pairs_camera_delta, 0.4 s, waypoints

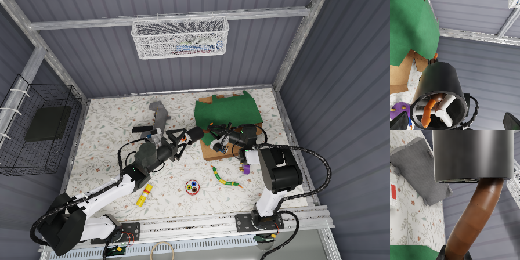R 67 -6 936, -90 -34 26, 10 -76 -64, 14. L -46 34 832, 71 -53 47, 3 -64 -76, 92. Camera 962, -1 -51 -86

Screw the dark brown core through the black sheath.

R: position x=+2 y=+0 z=+7 rotation rx=-2.1 ry=+0.4 rz=+1.4 grip=-14 | L: position x=-2 y=+14 z=+19 rotation rx=-2.7 ry=-1.6 rz=+1.0 grip=+1
